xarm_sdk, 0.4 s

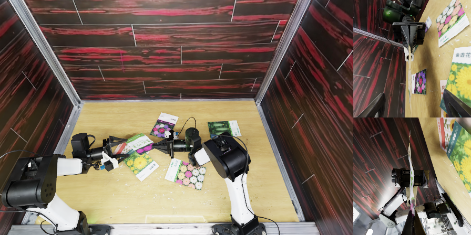R 333 40 136, 2 100 -2, -39 -1 -92, 2. L 320 169 138, 30 -94 -13, -42 -1 -91, 80. Camera -115 -64 883, 63 0 -77, -1 -100 -1
right.set_servo_cartesian([332.7, 39.9, 135.7, -91.3, 22.8, -1.8])
right.set_gripper_position(16)
left.set_servo_cartesian([320.1, 168.5, 137.7, -98.3, -23.5, -159.1])
left.set_gripper_position(713)

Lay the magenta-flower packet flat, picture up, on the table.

right.set_servo_cartesian([332.8, 37.5, 142.0, -90.7, 21.2, -0.2])
right.set_gripper_position(0)
left.set_servo_cartesian([327.2, 160.6, 144.0, -97.0, -20.3, -160.3])
left.set_gripper_position(723)
